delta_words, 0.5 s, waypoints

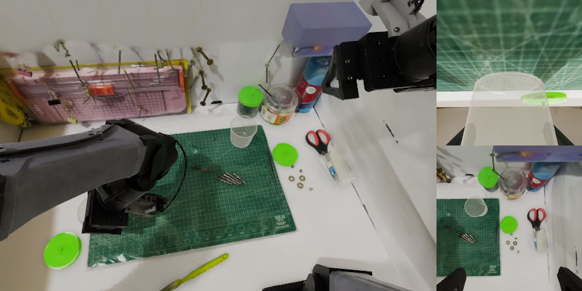R 225 248 270, -6 88 48, 99 -2 16, 92. L -224 509 138, -63 76 -11, 16 -1 -99, 68. Camera 558, 5 85 52, 100 -6 0

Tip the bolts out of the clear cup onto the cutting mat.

R right 0 L left 1 down 1 away 1 tipaway 0 close 2
